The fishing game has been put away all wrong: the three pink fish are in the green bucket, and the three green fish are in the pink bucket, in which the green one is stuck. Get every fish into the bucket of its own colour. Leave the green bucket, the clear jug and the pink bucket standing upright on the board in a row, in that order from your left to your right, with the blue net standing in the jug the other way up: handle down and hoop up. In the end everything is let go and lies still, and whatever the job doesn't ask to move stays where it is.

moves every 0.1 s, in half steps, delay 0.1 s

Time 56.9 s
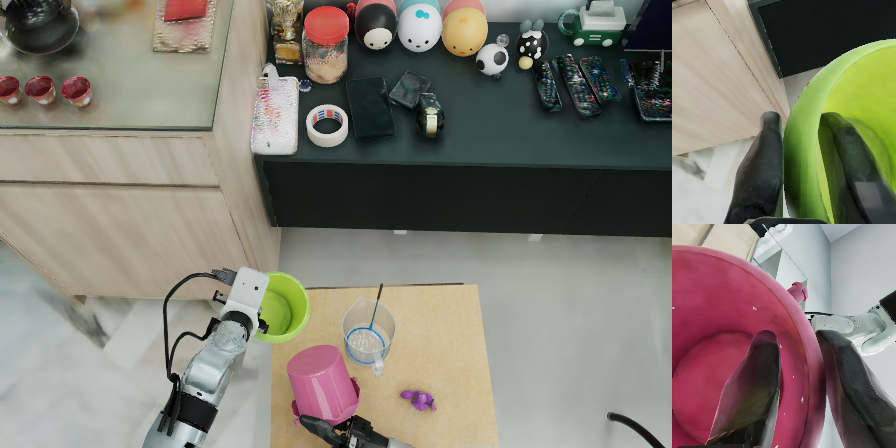C562 R481751297412477542482436425019e549735258 L458739347506561579593526473018e441704270

L497476510506498498490
R500500496 L497476510508498496490
R498500496 L497474510508500496490
L497474510508500496490
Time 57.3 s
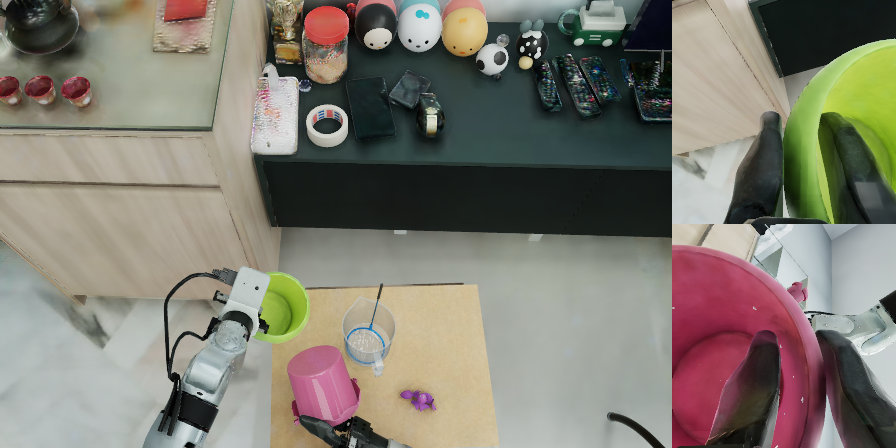C562 R481751297412476542482436425019e548735258 L458739347506561579593526473018e441704270

L497474510508500496490
L497474510508498498490
L497474510508500498490
L497474510506500496490
L497474510506500496490
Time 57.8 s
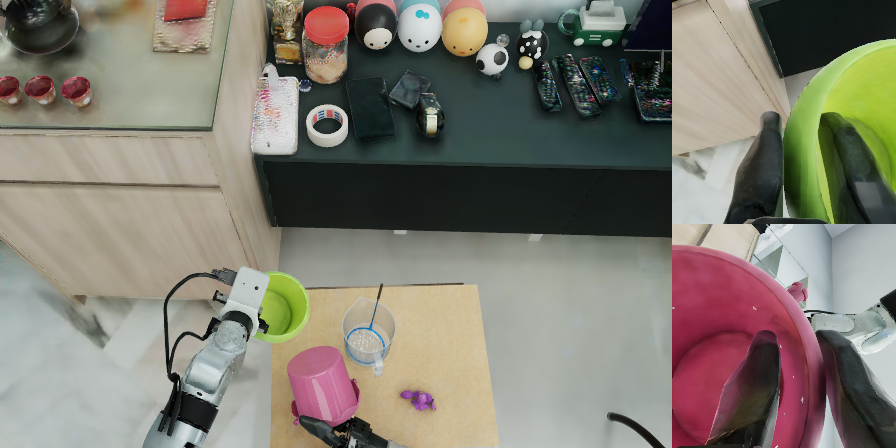C562 R481751297413476543482436426019e548735258 L458739347506561579593526473018e441704270

L495476510506498498490
L495476510508498498490
L495474510508498498490
L497474510508500496490
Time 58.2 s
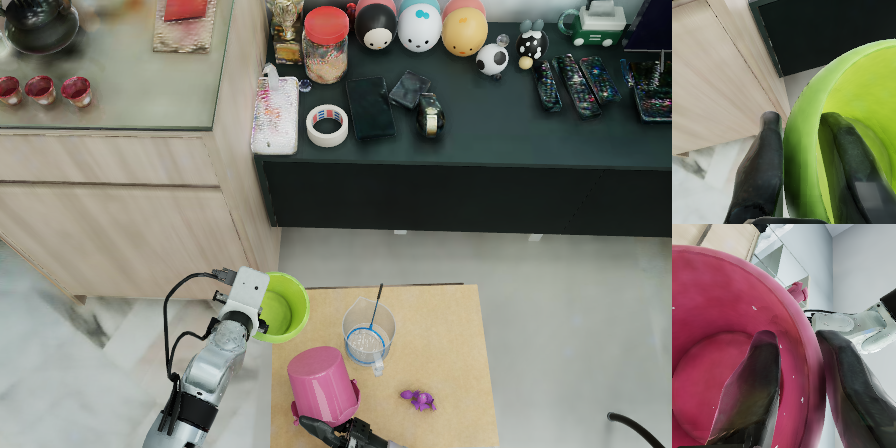C562 R481751297413476543482435426019e548735257 L458739347506561579593526473018e441704270

L499474510508500496490
L497474510508500496490
L497474510508500496490
L497474510508500496490
L497474510508500498490
L495476510508498498490
L495476510506498498490
L497476510506500496490
L497476510506500496490
L497476510508500496490
L497474510508498498490
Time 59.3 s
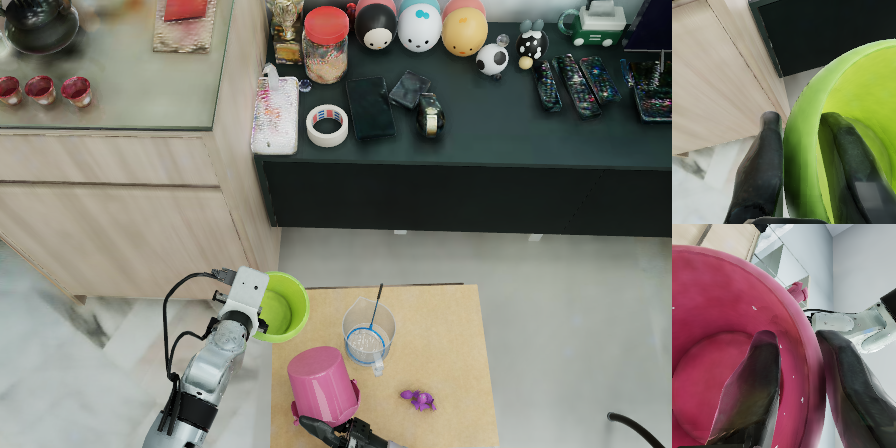C562 R481751297413476543482435426019e548735257 L458739347506561579593526473018e441704270

L497474510508500498490
L497474510508500498490
L499474510508500498490
L499474510508500498490
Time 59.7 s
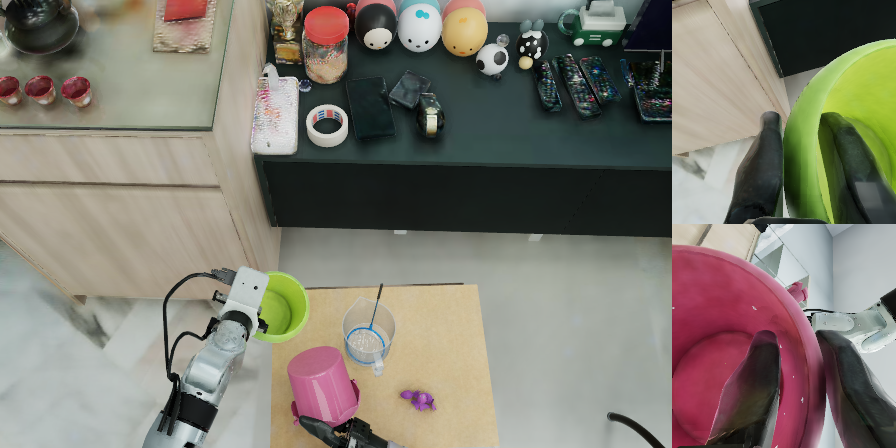C562 R481751297413476543482435426019e550735257 L458739347506561579593526473018e441704270

R508492494494498502490 L500474508506500496490
R515484489486496503490 L500474508506500496490
R517474483482494505490 L497474510506500498490
R511472479482492507490 L497474510508500498490
R511474481482492507490 L497474510508500496490
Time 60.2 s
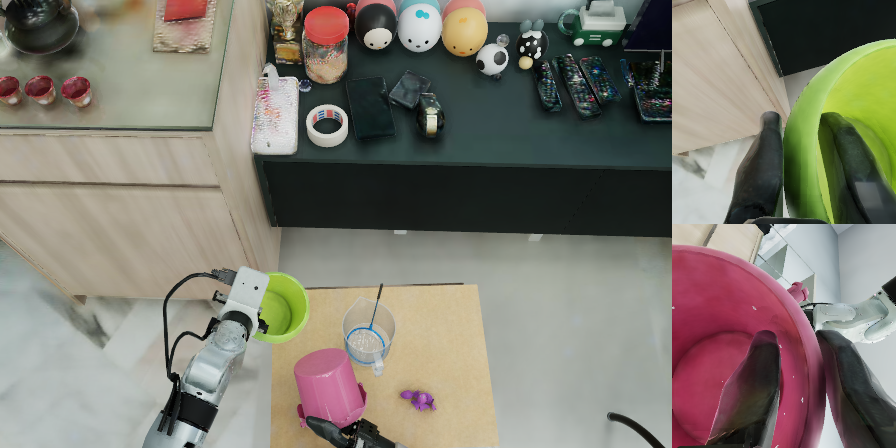C562 R484748295413478543484429431019e555734257 L458739347506561579593526473018e441704270

R513476483482494507490 L497474510508500496490
R517476483482494507490 L497474510508500496490
R517474483482494507490 L497474510508498498490
R517474485480494507490 L497474510508498498490
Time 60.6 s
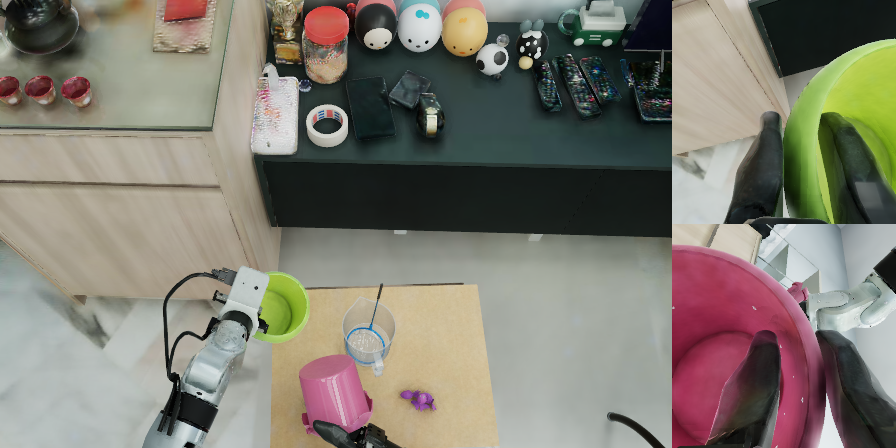C562 R487744293412479543489421439019e561732256 L458739347506561579593526473018e441704270

R515474485482494505490 L497474510508500498490
R517474487482496507490 L497476510506500496490
R517472487482496507490 L497476510506500496490
R519472489482496507490 L497476510508500498490
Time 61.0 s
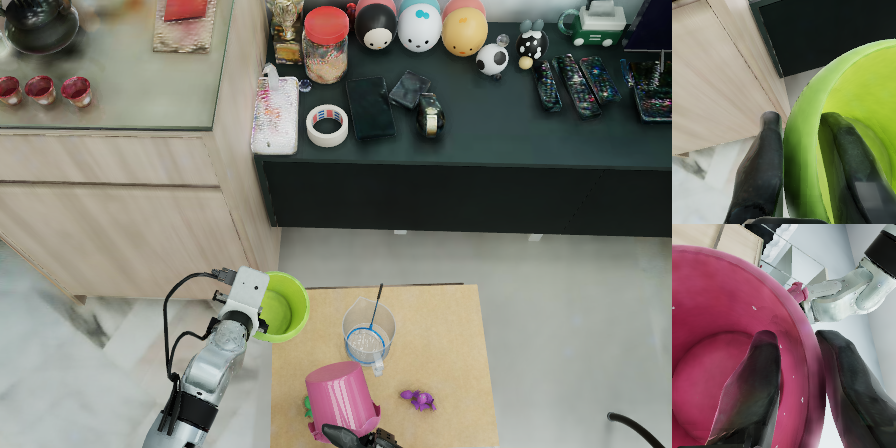C562 R490740290412482543492415448019e567729255 L458739347506561579593526473018e441704270

R519472489482494507490 L497474510508500498490
R517476489484496505490 L497474510508500498490
R519476489482496505490 L499474510508500496490
R519474489482496507490 L499474510508500496490
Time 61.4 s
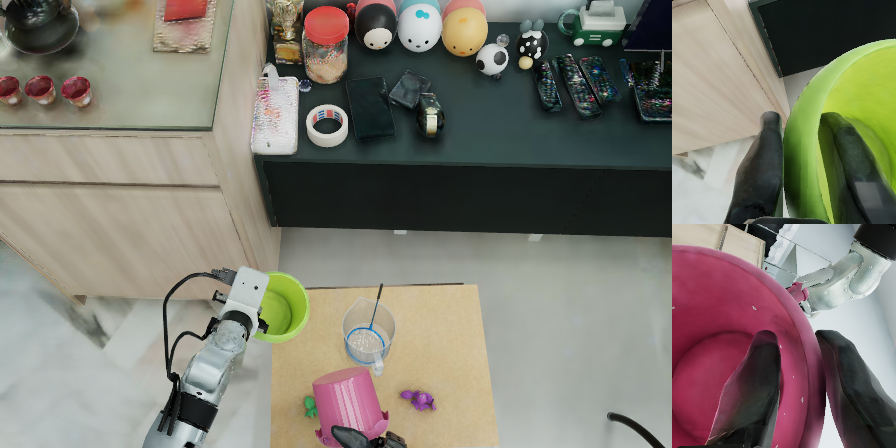C562 R494736288411484543496409459019e573725254 L458739347506561579593526473018e441704270

R521472489480496507490 L497474510508500498490
R521472487480496507490 L497474510508500498490
R517476489484496507490 L498476508506500498490
R517476491484496507490 L498476508508500498490
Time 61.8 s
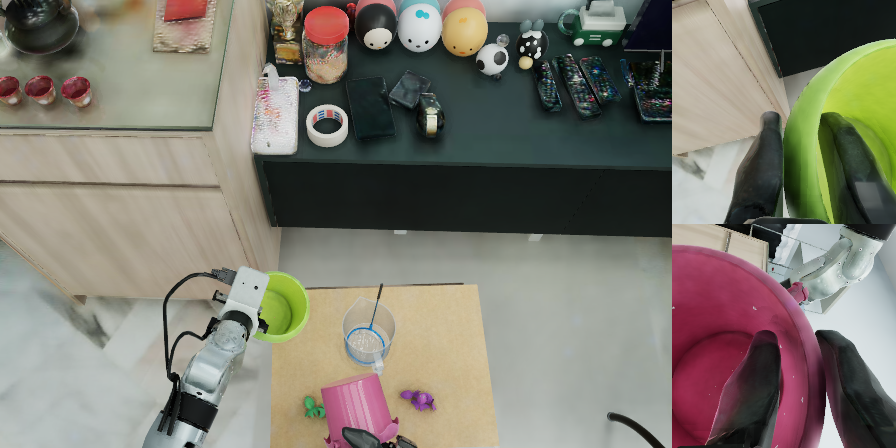C562 R498733287411486543500405469019e577721253 L458739347506561579593526473018e441704270

R521476491482498507490 L498476508508500498490
R523474491478498507490 L497474510508500498490
R523472489478496507490 L495472512508498496490
R514478493486496505490 L495474510508498496490
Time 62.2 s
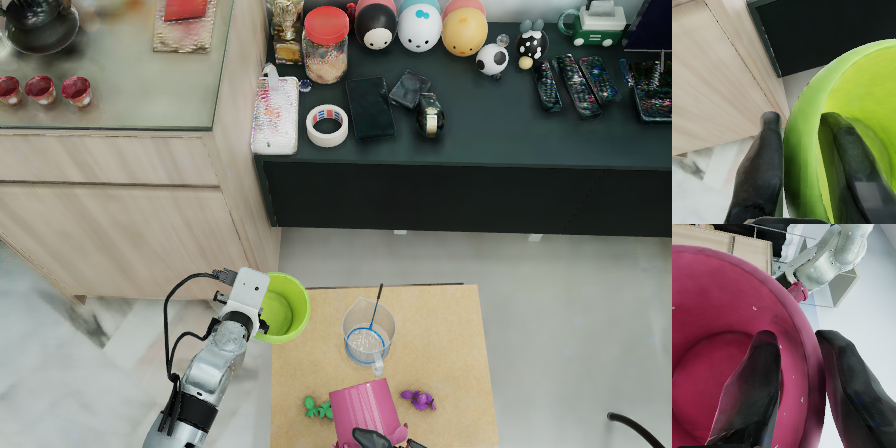C562 R502729285411489544503402480019e580716252 L458739347507561579593526472018e441704270

R516480497484498507490 L495474510508498498490
R520480499478500507490 L495474512508498498490
R528480500472502506490 L497472512508500498490
R518482499480502505490 L497472510508500496490
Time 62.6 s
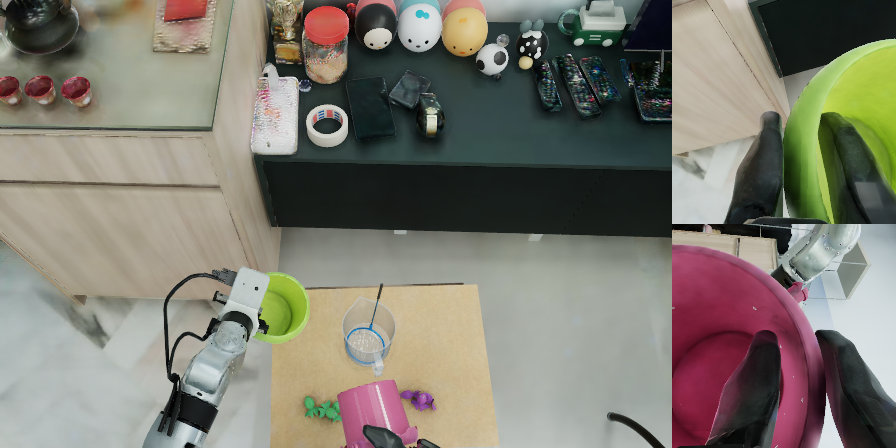C562 R505726286412492546505400492019e583711251 L458739347506561579593526473018e441704270

R518486505478504505490 L497474510508500496490
R521488513476504505490 L497474510508498496490
R527492518472506504490 L497474510508498498490
R523494519472508506490 L497474510508500498490
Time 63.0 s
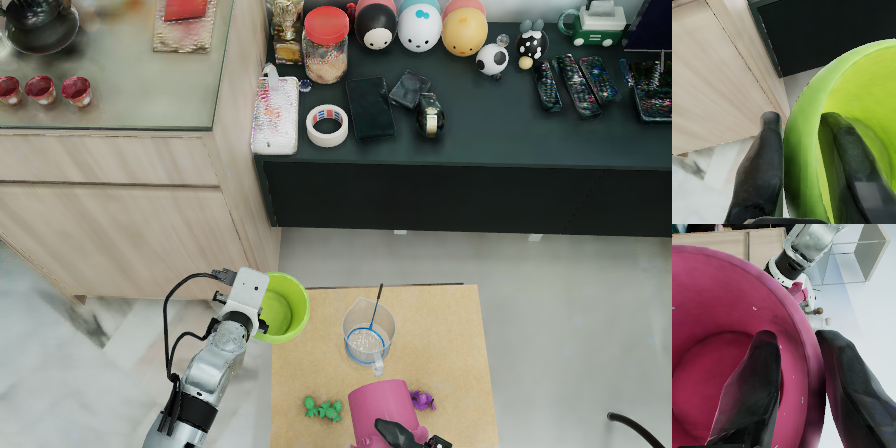C562 R510725288414498551508401509019e586705251 L458739347506561579593526473018e441704270

R519496523476510505490 L499474510506500496490
R519500527476510503490 L499476510506500496490
R515500523482508501490 L497476510506500498490
R517502523482510501490 L497474510508500498490
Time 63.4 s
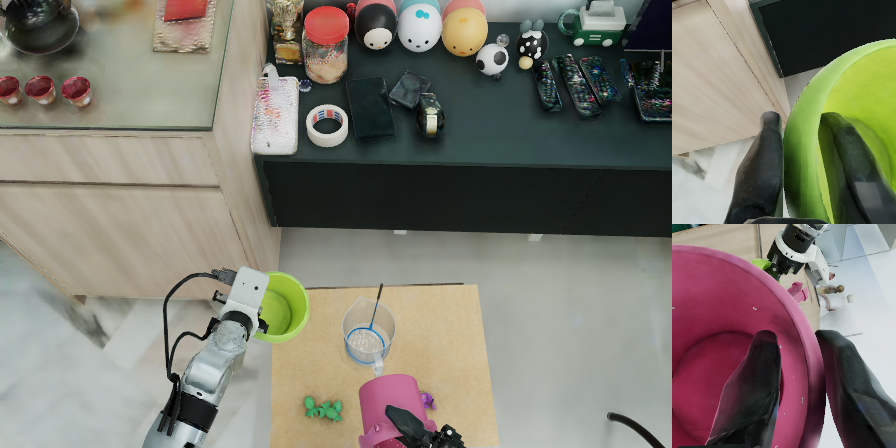C562 R512725292417503555511403521019e586702251 L458739347506561579593526473018e441704270

R519506527482512501490 L497474510508500498490
R520506531482512501490 L497476510506500496490
R518506531482512501490 L499476510506500496490
R520506529482512501490 L497476510508500496490
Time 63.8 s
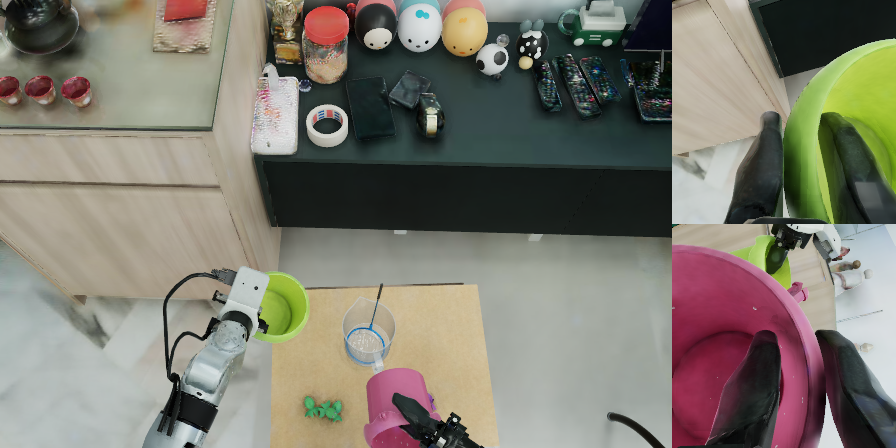C562 R516727297422510561514407533019e587701251 L458739347506561579593525473018e441704270

R520506529482512501490 L497474510508498498490
R522506531482512501490 L497474510508498498490
R520506531484512503490 L497474510508500498490
R522506531484514503490 L502478506506500496490
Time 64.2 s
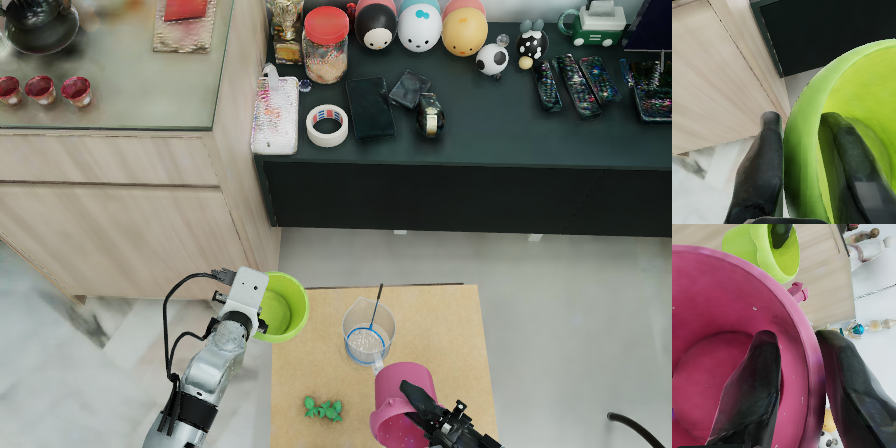C562 R518729301425516565518411542019e587700251 L458739347506561579593526473018e441704269

R522506531484514503490 L504484504506500494490
R522504531484514503490 L504488502506500492490
R522504531486514503490 L504488502507498490490
R524504531486514503490 L508486504507498490490
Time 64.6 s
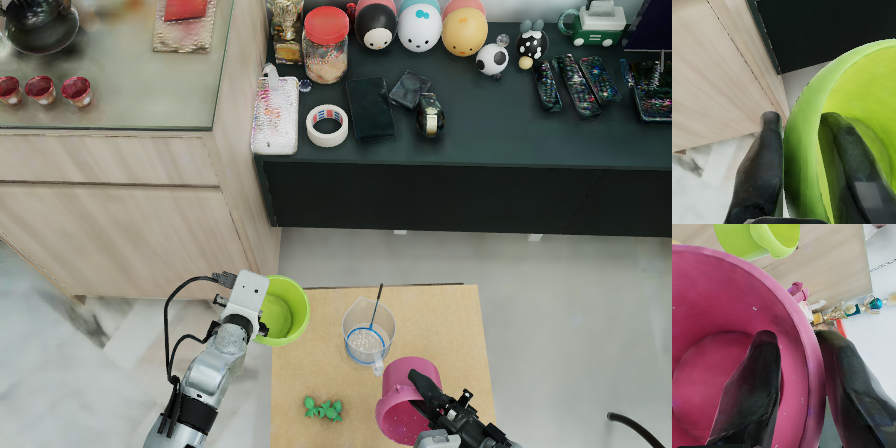C562 R522731305431522569525418551019e586700252 L458742346507562578593523473018e440705269

R524506531486516503490 L508486504507498490490
R524504531486516503490 L506488502507498490490
R524504531486516505490 L506488502506498492490
R526504534486516505490 L508488504508500492490
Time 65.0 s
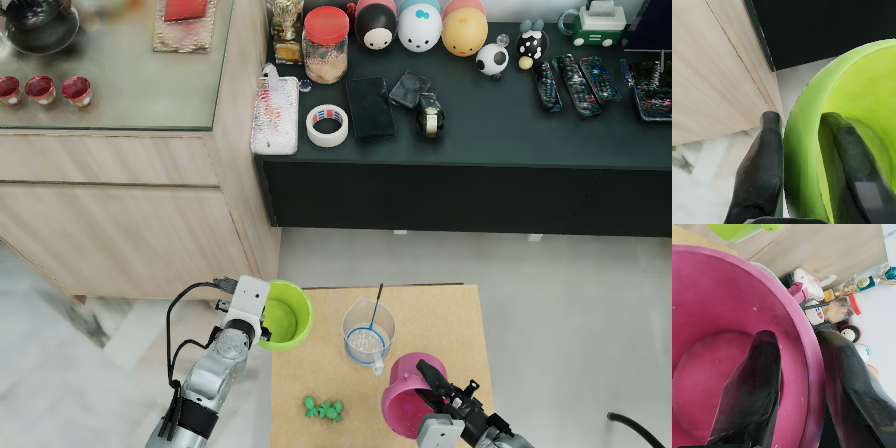C562 R526734310437529572532425557019e586700253 L459744344508563577594520474018e440707268

R526504532486516505490 L508486504509500490490
R526502532488516505490 L506486504507498490490
R526502532488516505490 L508486504507498490490
R526502534488516505490 L506488504506498492490
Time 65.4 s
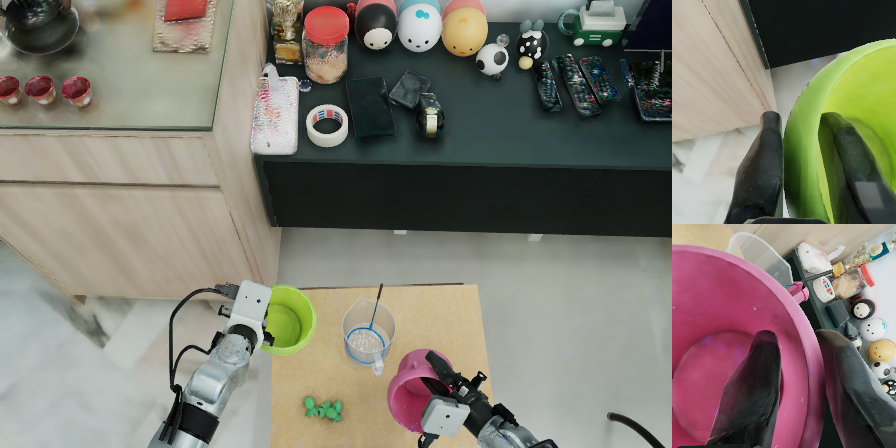C562 R529736314443534574540432562019e586701253 L461747343510563577595517474018e440708267

R528502532488516505490 L506488504506498492490
R528502532488518505490 L506488504506500492490
R528500532488518505490 L506488504507498490490
R526500532490518507490 L506490502507498490490
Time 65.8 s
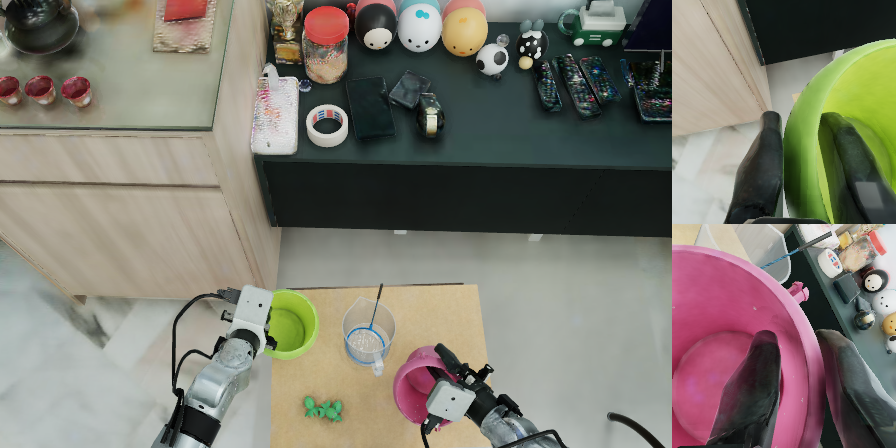C562 R533739317448540576547439564019e585702254 L461749342511563577596515474018e440710266

R528502534490518507490 L508488502507498490490
R528502534490518507490 L508488504506498492490
R528498534490516507490 L508488506506500492490
R526498532490518507490 L506490504507498490490
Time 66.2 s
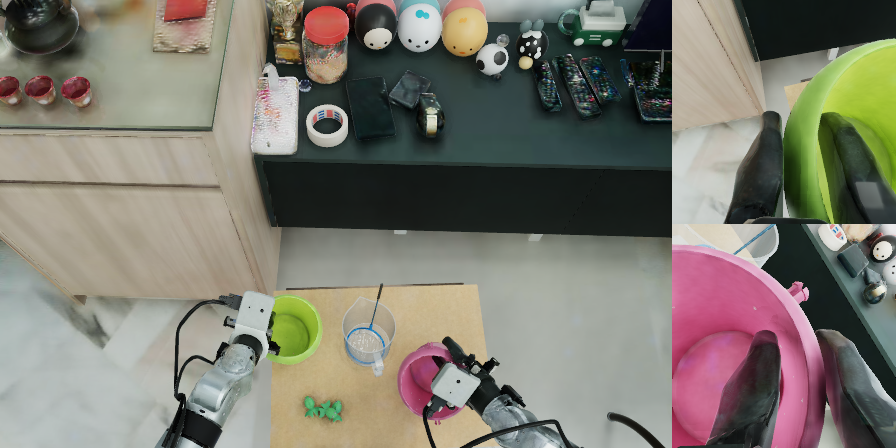C562 R536742321454545576556448565019e585704255 L463751340512564576596512475018e440711265

R524500533491518510490 L504490504507498490490
R524502535491520510490 L506490502507498490490
R524498533493518510490 L506486506506500492490
R524498535491518510490 L508488504506498492490
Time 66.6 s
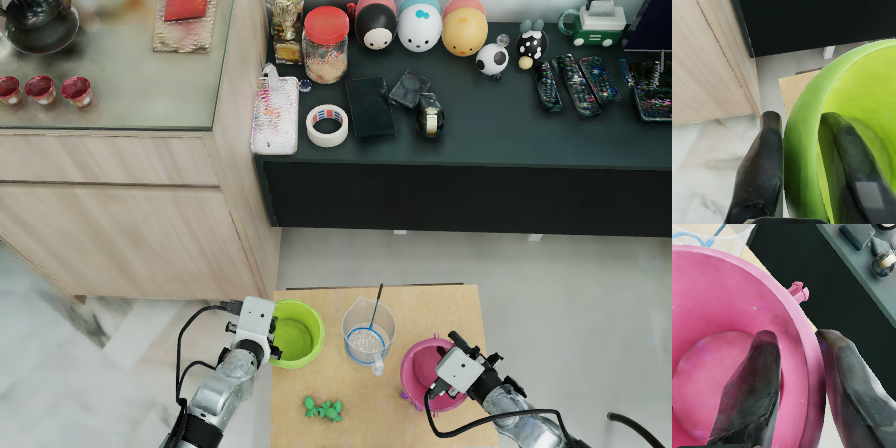C562 R539745325459550577566458562019e583706258 L464754339514564576597508475018e440713264

R522498535491518512490 L506492504506498492490
R522498539491520514490 L506494502505498490490
R522496533493518510490 L504488506506498492490
R522496535495518510490 L506490506506498492490
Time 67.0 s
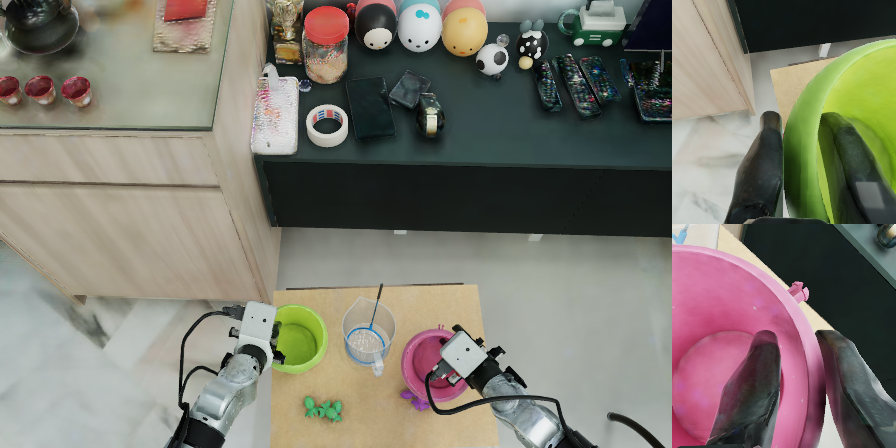C562 R541748329463553576574467559019e581708260 L465756337515564575597505476018e441714263

R522498535493520512490 L506492506506498492490
R522500537493522514490 L506494504504498492490
R522496533495518512490 L502492506504498494490
R522496533495518512490 L500492508504498494490
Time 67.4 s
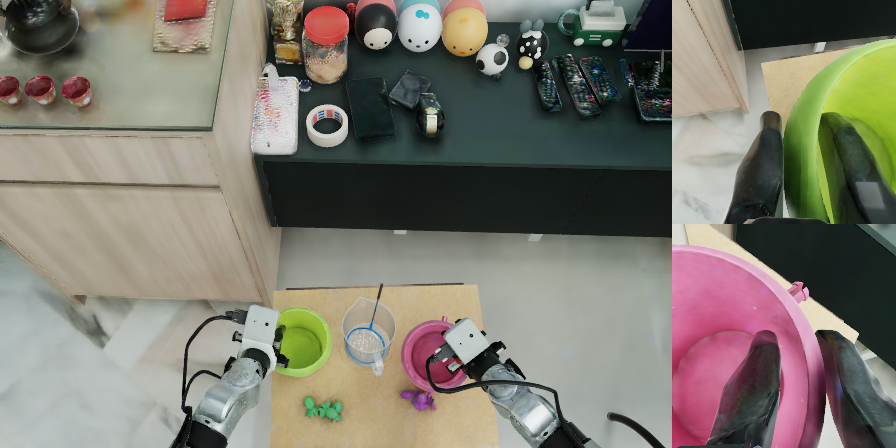C562 R543751333467557576582478552019e578711262 L467759336517565574597502476018e441715262

R522496535495520514490 L500492508506498494490
R522498537493524516490 L500494508506498496490
R520494531495518510490 L499490510506498496490
R522494531495520510490 L499488510506500498490
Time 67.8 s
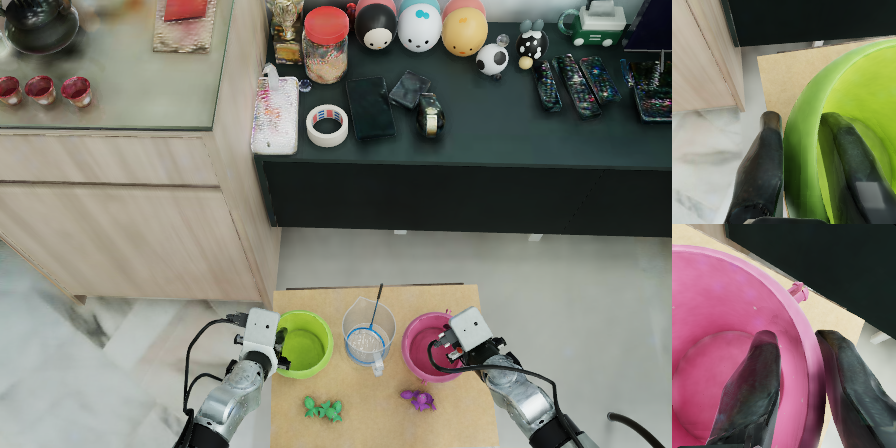C562 R544754336471559575588486545019e576713264 L467760336517565574597500477018e441716262

R522498531495522514490 L497488510506500498490
R522500535493526516490 L497490510506500498490
R520494529497518512490 L497490510506498498490
R519496527499516510490 L497490510506498498490
